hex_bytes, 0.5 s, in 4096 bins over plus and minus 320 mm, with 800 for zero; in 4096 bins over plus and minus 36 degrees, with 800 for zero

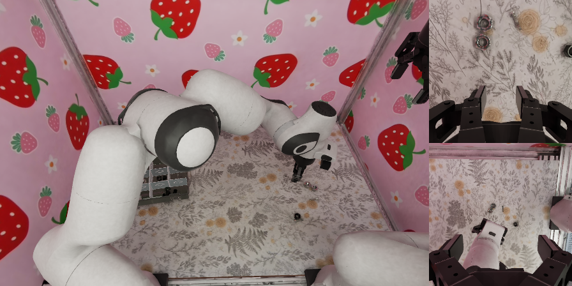R 429 347 445, 0 100 0, 3 0 -100, 85. L 287 772 487, 0 100 -1, -38 -1 -92, 35. Camera 866, -2 77 64, 100 2 0

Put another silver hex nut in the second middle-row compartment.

80080080080080080000095977F8667F48096C096B
